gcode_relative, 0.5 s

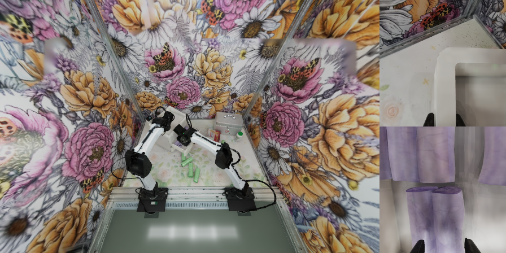R 362 110 136, 39 20 -90, -50 -77 -39, 40. L 388 308 262, 44 59 -68, 85 -51 11, 17. Camera -128 55 901, 65 -1 -76, -1 -100 1

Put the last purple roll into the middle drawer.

T1 G91 G1 X-3.9 Y-5.1 Z39.3 A2.9 B-1.7 C-0.5 S41.9
T2 G91 G1 X0.0 Y0.0 Z0.0 A0.0 B0.0 C0.0 S3.1
